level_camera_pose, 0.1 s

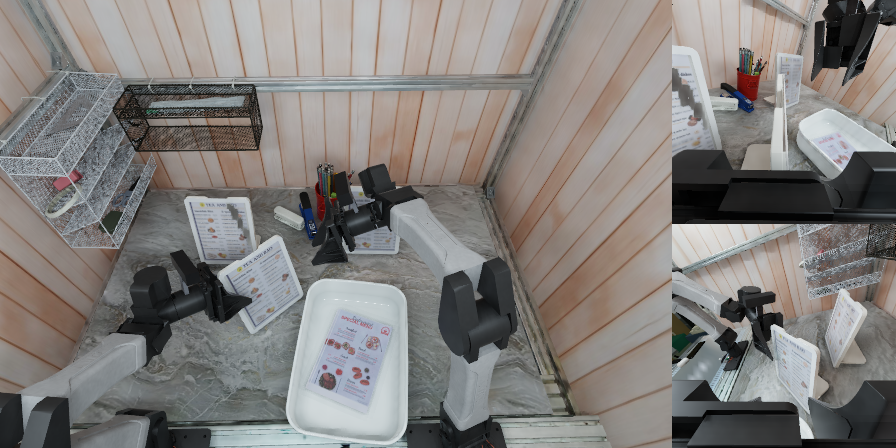R -49 660 455, -94 31 -15, -6 28 96, 62. L -225 750 397, 78 26 57, 62 -26 -74, 49. Camera 877, -1 78 63, 100 1 0
R488665364406531485494528596062 L444687349578526557562474426049

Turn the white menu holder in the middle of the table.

R488666363406532484494530595062 L444691348577529556563471428048
